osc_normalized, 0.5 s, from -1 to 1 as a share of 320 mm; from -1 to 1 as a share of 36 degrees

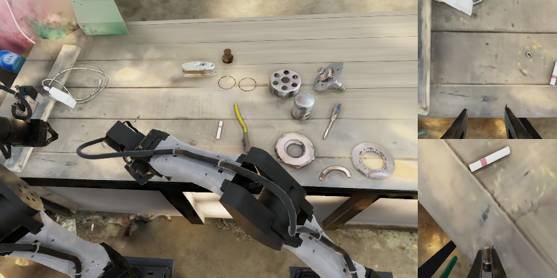R 285 242 35, 29 34 -89, 76 -65 0, 8. L 327 503 125, 41 -1 -91, 0 -100 1, 40. Camera -2 -8 700, 49 11 -86, 6 -99 -9

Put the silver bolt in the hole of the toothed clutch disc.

[0.013, -0.441, 0.102, 0.002, -0.003, -0.401, 1.00, 0.007, -0.075, 0.006, 0.005, -0.004, 0.019, 0.13]
